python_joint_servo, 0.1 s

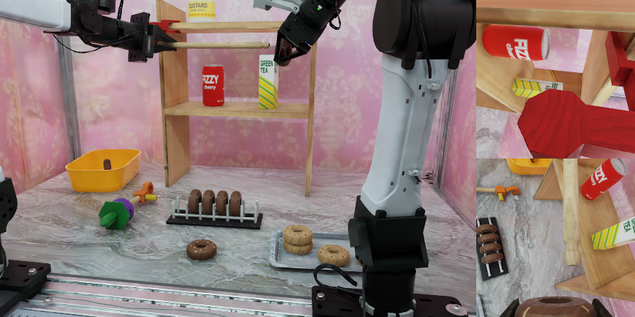R joints 17 81 99 -62 -22 -57, 325 -145 364, 53 55 -65, 84 -28 46, 55. L joints -14 82 75 -3 25 -89, 425 122 378, 76 -63 -16, 16 -7 99, 13. Camera -508 -185 358, 96 15 -25, 16 -99 0
right.servo_j([0.288, 1.410, 1.735, -1.089, -0.386, -0.990])
right.gripper.move(0.055)
left.servo_j([-0.249, 1.430, 1.307, -0.050, 0.435, -1.549])
left.gripper.move(0.013)

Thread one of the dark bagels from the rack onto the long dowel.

right.servo_j([0.285, 1.397, 1.754, -1.067, -0.373, -0.984])
right.gripper.move(0.043)
left.gripper.move(0.000)
